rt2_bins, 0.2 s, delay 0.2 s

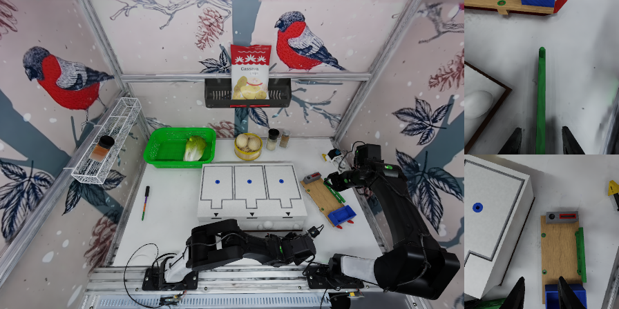R 304 -321 216, 46 18 -87, 35 -94 -1, 34. L 115 -208 33, 35 -61 -71, -87 -50 0, 39. Camera -113 78 878, 65 -1 -76, -1 -100 0

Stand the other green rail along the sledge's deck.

0 128 128 128 128 128 128 161 128 128 128 128 128 128 151
